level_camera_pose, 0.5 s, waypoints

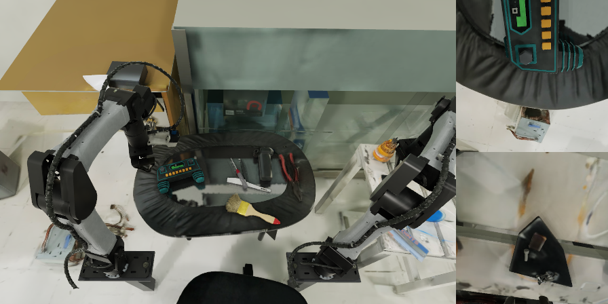R 515 675 394, -1 100 0, 12 0 -99, 17. L -248 711 457, -1 100 0, 28 0 -96, 93. Camera 872, 1 83 56, 100 -1 0
R629669348499600500512500401017 L438678364499600500528500404093

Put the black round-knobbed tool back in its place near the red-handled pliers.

R593672350499600501563501422062
